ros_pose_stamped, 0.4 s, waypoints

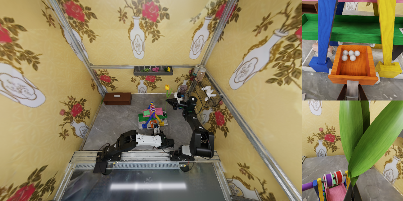R 340 -185 336, 33 94 3, 94 -33 7, 1. L 201 -84 97, 88 20 -43, 22 -98 1, 16. Camera -134 -53 893, 65 0 -76, 0 -100 -1
right_pose: {position: {x: 0.3402, y: -0.1846, z: 0.3356}, orientation: {x: -0.554, y: -0.421, z: -0.599, w: 0.395}}
right_gripper: {position: 0.0013}
left_pose: {position: {x: 0.2011, y: -0.0838, z: 0.0966}, orientation: {x: -0.839, y: -0.097, z: -0.532, w: 0.056}}
left_gripper: {position: 0.0155}

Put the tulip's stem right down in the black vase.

right_pose: {position: {x: 0.3395, y: -0.1846, z: 0.3276}, orientation: {x: -0.554, y: -0.417, z: -0.601, w: 0.398}}
right_gripper: {position: 0.0000}
left_pose: {position: {x: 0.2010, y: -0.0835, z: 0.0966}, orientation: {x: -0.840, y: -0.096, z: -0.531, w: 0.057}}
left_gripper: {position: 0.0000}
